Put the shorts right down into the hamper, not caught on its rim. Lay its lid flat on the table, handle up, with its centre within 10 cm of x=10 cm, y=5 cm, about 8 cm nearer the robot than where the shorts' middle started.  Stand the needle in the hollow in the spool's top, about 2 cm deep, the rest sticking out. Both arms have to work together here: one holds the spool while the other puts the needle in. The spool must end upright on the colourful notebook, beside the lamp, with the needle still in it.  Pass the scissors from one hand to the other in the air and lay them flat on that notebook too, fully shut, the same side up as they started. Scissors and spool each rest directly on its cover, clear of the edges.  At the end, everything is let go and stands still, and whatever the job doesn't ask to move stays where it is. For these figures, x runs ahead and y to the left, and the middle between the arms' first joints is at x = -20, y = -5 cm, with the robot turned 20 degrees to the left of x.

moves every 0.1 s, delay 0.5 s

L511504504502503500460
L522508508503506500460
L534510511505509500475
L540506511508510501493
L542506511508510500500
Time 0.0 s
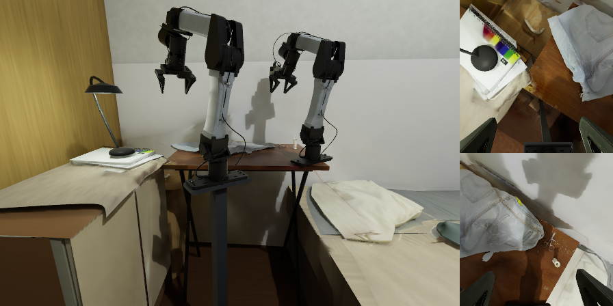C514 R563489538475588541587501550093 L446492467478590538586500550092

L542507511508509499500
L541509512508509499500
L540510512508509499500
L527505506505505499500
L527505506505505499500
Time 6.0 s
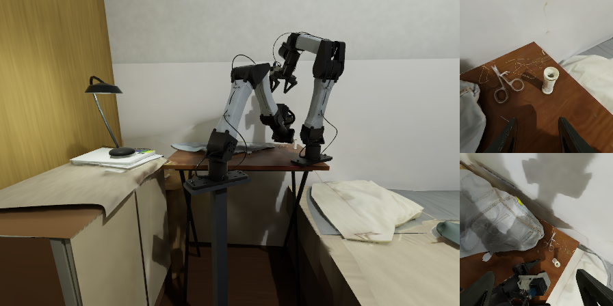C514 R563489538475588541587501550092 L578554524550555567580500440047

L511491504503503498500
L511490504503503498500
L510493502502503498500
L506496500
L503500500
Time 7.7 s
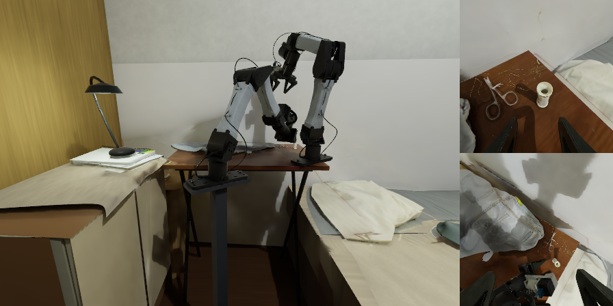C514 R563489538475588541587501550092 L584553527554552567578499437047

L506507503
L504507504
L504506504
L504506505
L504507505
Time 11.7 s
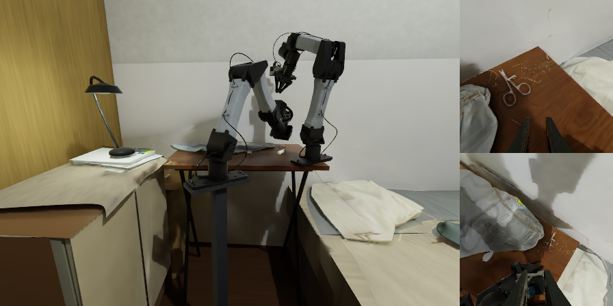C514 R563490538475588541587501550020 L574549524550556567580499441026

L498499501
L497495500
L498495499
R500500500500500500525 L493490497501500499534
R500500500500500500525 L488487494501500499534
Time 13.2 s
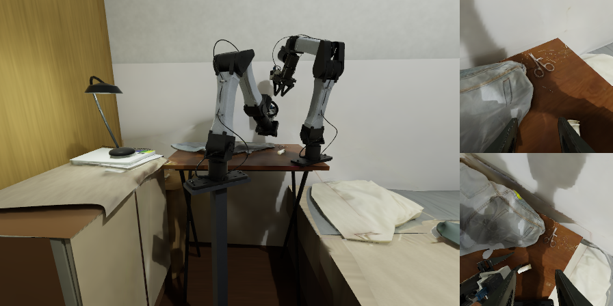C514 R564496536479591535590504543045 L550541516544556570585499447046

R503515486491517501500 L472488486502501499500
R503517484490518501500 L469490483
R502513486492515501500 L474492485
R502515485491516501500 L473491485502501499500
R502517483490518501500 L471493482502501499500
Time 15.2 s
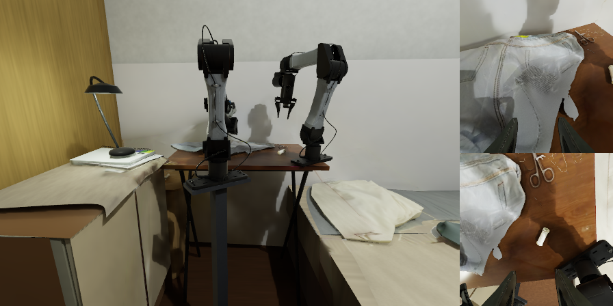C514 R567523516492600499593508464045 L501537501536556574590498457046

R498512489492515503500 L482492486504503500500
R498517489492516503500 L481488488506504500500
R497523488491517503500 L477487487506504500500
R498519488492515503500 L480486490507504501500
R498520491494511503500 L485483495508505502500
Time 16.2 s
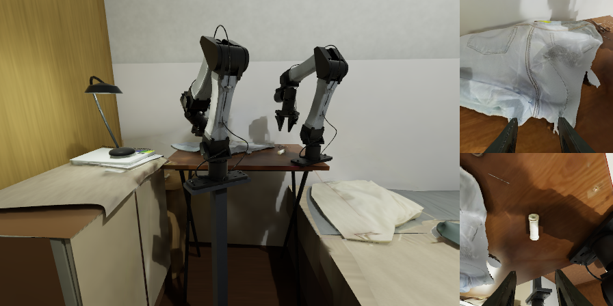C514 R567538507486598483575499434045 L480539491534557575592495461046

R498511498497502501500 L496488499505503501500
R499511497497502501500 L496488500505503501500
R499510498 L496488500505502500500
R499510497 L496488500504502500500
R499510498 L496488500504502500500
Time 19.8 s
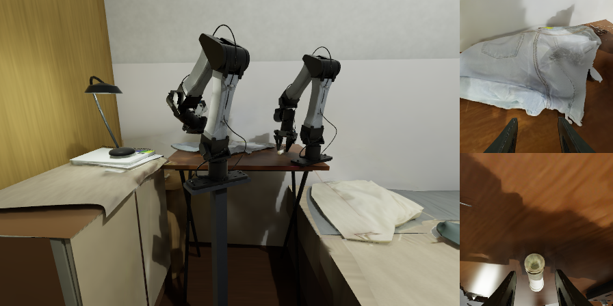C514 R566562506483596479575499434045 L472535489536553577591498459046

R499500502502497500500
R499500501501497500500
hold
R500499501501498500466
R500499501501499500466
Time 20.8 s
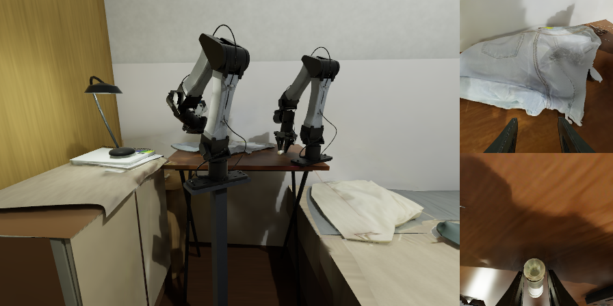C514 R566563506484596479577499436018 L472535489536553577591498459046

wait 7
R500487501
R500475501
R495460502505498500500
R491453502509496501500
R485466499514492500500
R482483497518491500500
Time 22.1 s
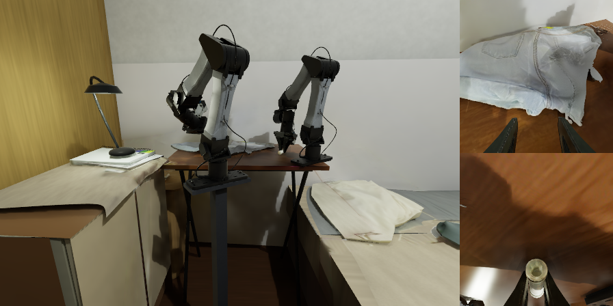C514 R566561505485596478577498436018 L472535489536553577591498459046

R482495492518490498500
R484500490518491497500
R488504489517492495500
R489505490518493495500
R489505492519494495500
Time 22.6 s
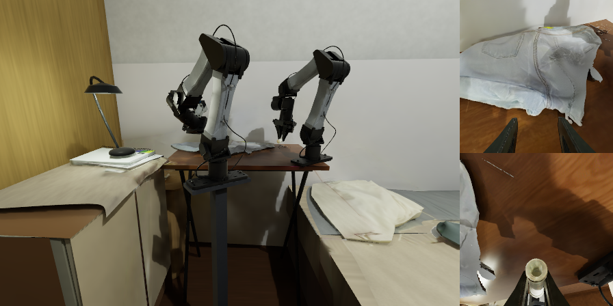C514 R561546505485598492583508445018 L472535489536553577591498459046

R489504493519494495500
R490504495520494495500
R490504497521494495500
R490503498523494496500
R490502499524494496500
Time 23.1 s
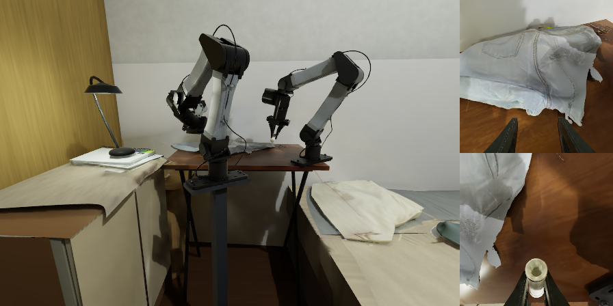C514 R552544501483597516591522466018 L472535489536553577591498459046

R490502500524494496500
R490502501524494496500
R489502501525494496500
R488502501525493496500
R488500502526493496500
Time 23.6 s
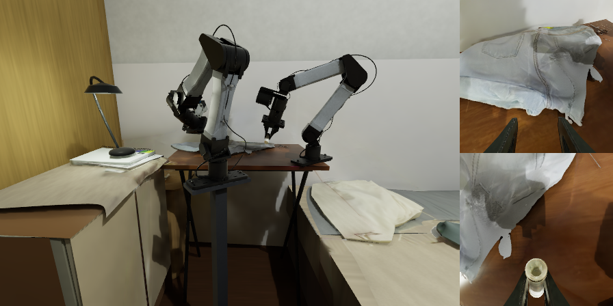C514 R543543496479590538595528488018 L472535489536553577591498459046

R488498502526492496500
R487498501527491496500
R487498500527490497500
R487498500527490496500
R488497500528490495500
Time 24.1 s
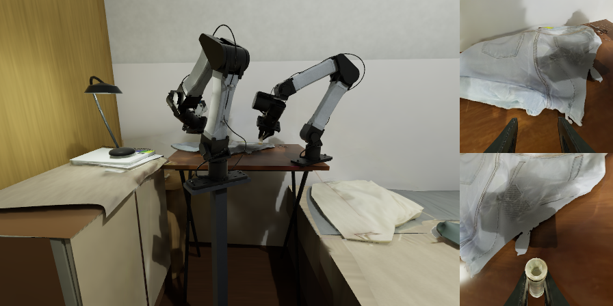C514 R535542493473576559596527509018 L472535489536553577591498459046

R487497500529489494500
R488497499529488494500
R489497499529488492500
R490497499530489490500
R494507501527491489500
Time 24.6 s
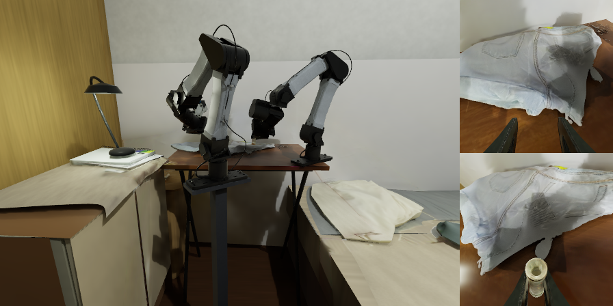C514 R524540489461555574592523532018 L472535489536553577591498459046

R499516502524493488500
R506526504519495486500
R509530504515497486500
R510523505511499488500
R509521504508499491500
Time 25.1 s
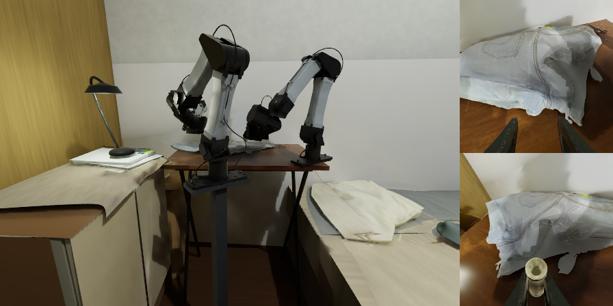C514 R516538486449534579586518548018 L472535489536553577591498459046

R507519503506500494500
R508521503505500493500
R509518503505500494500
R508515503504500496500
R508515503504500496500
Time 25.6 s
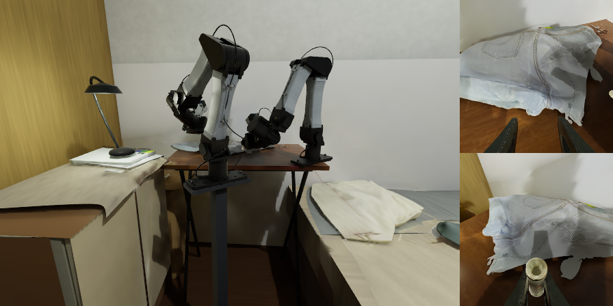C514 R515546486448527581585507553018 L472535489536553577591498459046

R508515503504500495500
R509512504504500495500
R509512503504500495500
R508513503504500495500
R508512503504500495500
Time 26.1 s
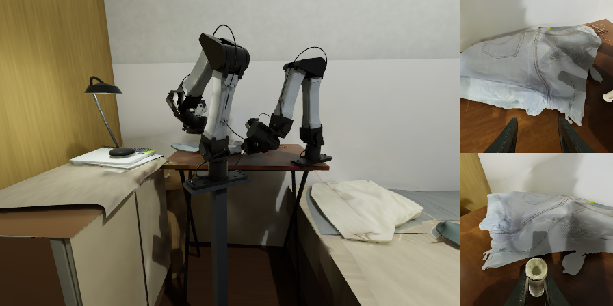C514 R515551486448527581585505553018 L472535489536553577591498459046

R508509503504500495500
R508506503504500496500
R508506503503500496500
R508506503504500496500
R508506503504500496500
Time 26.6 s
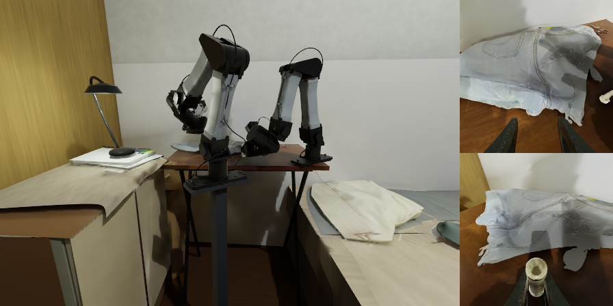C514 R515554486448527581585504553019 L472535489536553577591498459046

R507504503503500496500
R504502502502500498500
R502501501
hold
hold
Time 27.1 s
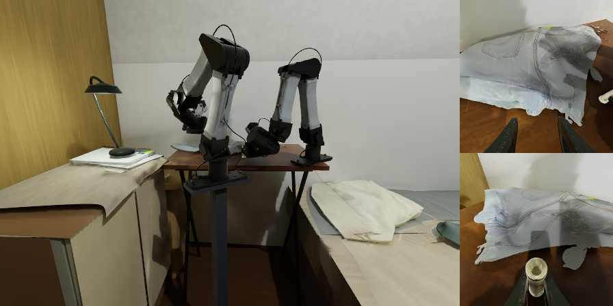C514 R516555487449526582585502553019 L472535489536553577591498459046

hold
R500503500
R500505500
R500505500
R500505499
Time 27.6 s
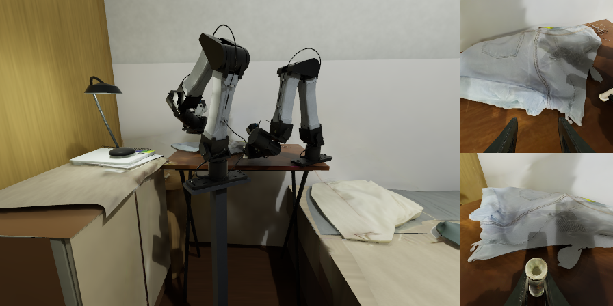C514 R517555487449526582585500553019 L472535489536553577591498459046

R500505499
R500505499
R500505499498499498500
R500505499498499498500
R500504499
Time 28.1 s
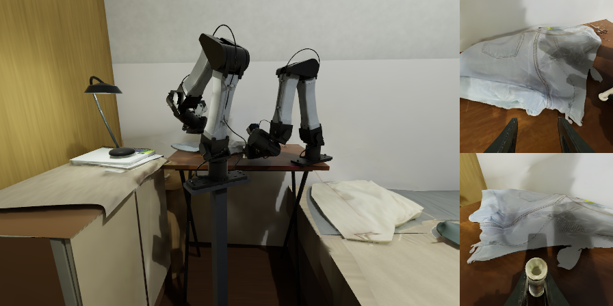C514 R517555488450524583585500552019 L472535489536553577591498459046

R500504499
R500504499
R499504499498499499528
R499504499498499499528
R499501499499499500516
R499497500
R500496501
R499496501
R499494501
R500493502
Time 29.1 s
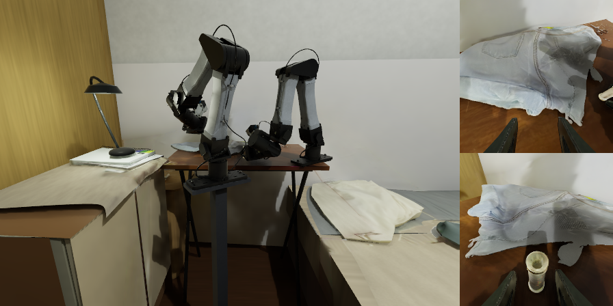C514 R517557487449527582585499553045 L472535489536553577591498459046

R504491497
R507489491
R509478484497502504500
R508467479492503509500
R504456486485505515500
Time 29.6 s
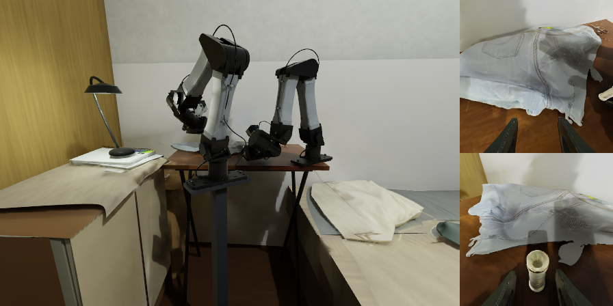C514 R517557487449527581584499554045 L472535489536553577591498459046

R501454493479507516500
R502457499479506510500
R507463505478505503500
R512468512477505498500
R509478509482503497500
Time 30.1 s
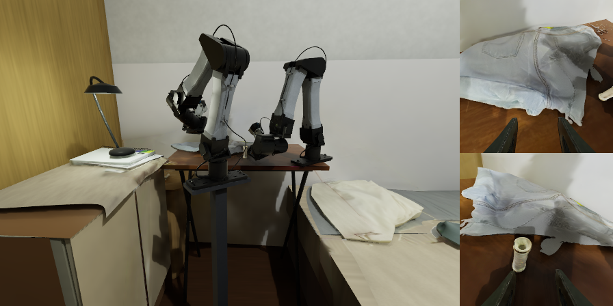C514 R525551484453532582582483554045 L472535489536553577591498459046

R510487513482501494500 L505500498500502500500
R516495520481500491500 L510501495500504500500
R513495516485499492500 L510501495500504500500
R514498516484496491500 L516502492501506500500
R517501520483496489500 L522503490501508500500
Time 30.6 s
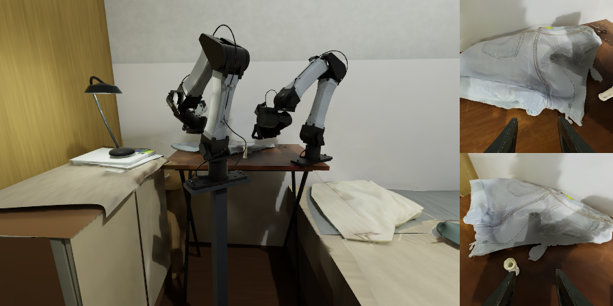C514 R531536488458550576587500549045 L472535489536553577591498459046

R514499517485496492500 L521502491501508500500
R513498515484493492500 L527501490502511499500
R514497519482493492500 L532502487502513499500
R510495515485493494500 L530502488502512499500
R508494514484491495500 L530501488503513499500
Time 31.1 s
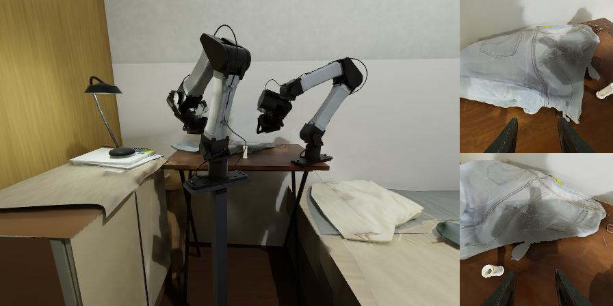C514 R540536499469569566591500542045 L474536486537554576591498458046

R511494519482492495500 L533502486502514499500
R507492517485493497500 L530502487502513499500
R506494518484491497500 L530501488503513499500
R509494521483492497500 L533502486503514499500
R507491521487494499500 L529503487502512498500
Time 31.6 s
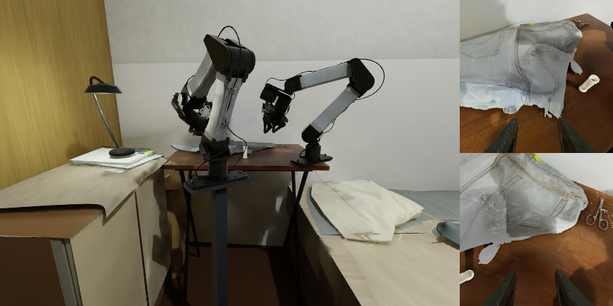C514 R549537508480584551592498540045 L482537482544554572586498449046

R507492522487493499500 L530505490502511498500
R511491526485494498500 L533508491502511498500
R507491525489495499500 L529507492501510498500
R508498526489495499500 L526510497499507497500
R512503527488496498500 L525513502499505497500
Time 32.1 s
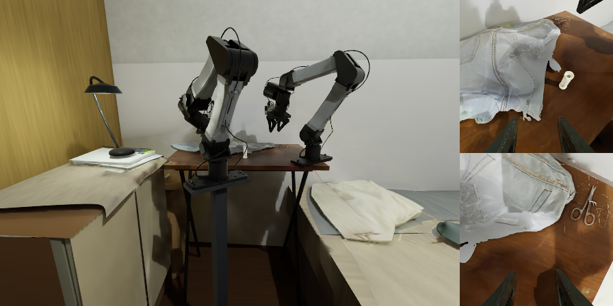C514 R558538518492595530593496538045 L493538477554553565578499437046

R512505527489497498500 L523516501496503497500
R506514520493497499500 L518518500493501497500
R502519514496497501500 L513517502493499497500
R501522511497498501500 L510517502494499498500
R502523507497499501500 L509516501494499498500
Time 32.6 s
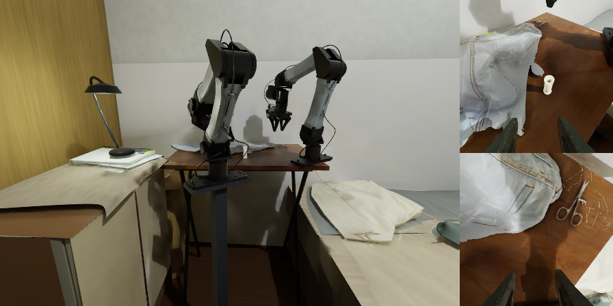C514 R565539527499600509592497539045 L503541477561550562569505428046

R502519502497500501500 L507513500494499499500
R501515501 L507512499495500499500
R500513501 L506511499496500499500
R500513500 L506511499496500499500
R500512499 L505510498496500499500
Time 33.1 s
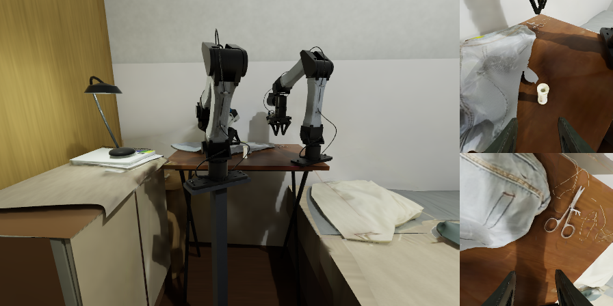C514 R568548533503600501591497541045 L508545479563550560568502427046

R500511499 L505509499496500499500
R499511500 L505510499496501500500
R500511500 L506510499496501500500
R500509500 L505508498497501500500
R500506500 L504507498
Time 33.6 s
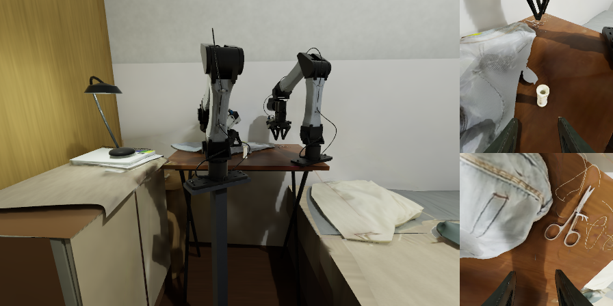C514 R568552533503600501591497541045 L509547480562550560569501428046

R499504500 L503507497
R499503500 L504507497
R499503500 L504506497
R499502500 L504506496
R499502501 L502505497
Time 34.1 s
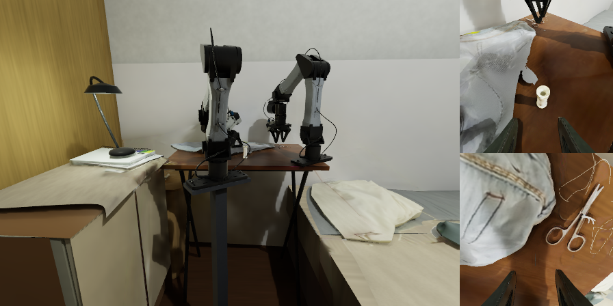C514 R568555533503600501591497541045 L510548481562550560569501427046

R499502500 L501503498
L501502499
hold
hold
hold
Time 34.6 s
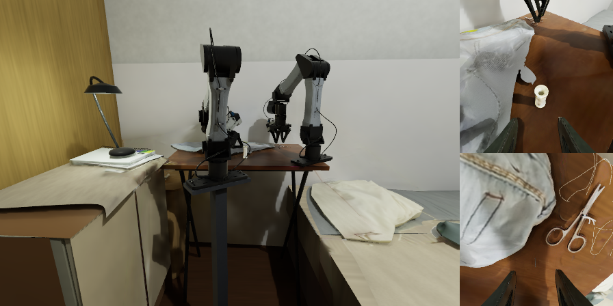C514 R568556533502600500591498541046 L510549480563551559568500427046

hold
R500506501500499500469 L504506503
R500513502500498500469 L508513506
R500514500499498500485 L511518508
R501512499 L511519508497498499500
